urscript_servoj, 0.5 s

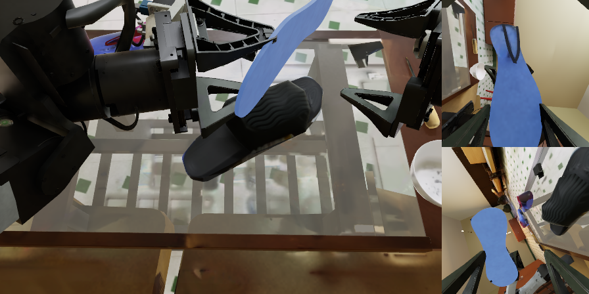R joints -16 74 53 -28 -65 63, 324 -165 229, 52 79 -32, -43 -7 -90, 92. L joints -24 72 43 25 54 -91, 268 -39 285, 20 -98 -4, 8 -3 100, 76. Camera 68 -12 539, 41 2 -91, 2 -100 -1
servoj([-0.2822, 1.2875, 0.9273, -0.4819, -1.1336, 1.1041]) # right
rq_move(1) # right
servoj([-0.4195, 1.2643, 0.7483, 0.4403, 0.9473, -1.5866]) # left
rq_move(44) # left

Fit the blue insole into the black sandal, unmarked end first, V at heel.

servoj([-0.3058, 1.2230, 0.8145, -0.3215, -1.2749, 1.2263]) # right
rq_move(0) # right
servoj([-0.4511, 1.3273, 0.6766, 0.5769, 0.8753, -1.7435]) # left
rq_move(155) # left
